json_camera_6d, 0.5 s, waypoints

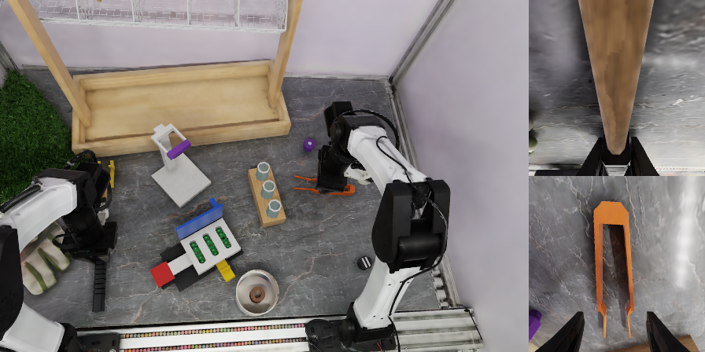R 158 11 924, -12 43 90, -12 89 -44, 58. L -376 188 806, -7 70 71, 98 -7 16, 20. Camera 865, 11 -43 -90
{"right": {"position": [0.158, 0.011, 0.924], "rotation": [0.985, 0.163, 0.053, -0.123, 0.890, -0.439], "gripper": 0.058}, "left": {"position": [-0.376, 0.188, 0.806], "rotation": [-0.164, -0.709, 0.686, 0.984, -0.071, 0.162], "gripper": 0.020}}

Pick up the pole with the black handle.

{"right": {"position": [0.163, 0.001, 0.845], "rotation": [0.999, -0.036, 0.008, 0.037, 0.961, -0.273], "gripper": 0.039}, "left": {"position": [-0.363, 0.155, 0.760], "rotation": [-0.176, -0.758, 0.628, 0.981, -0.083, 0.176], "gripper": 0.000}}
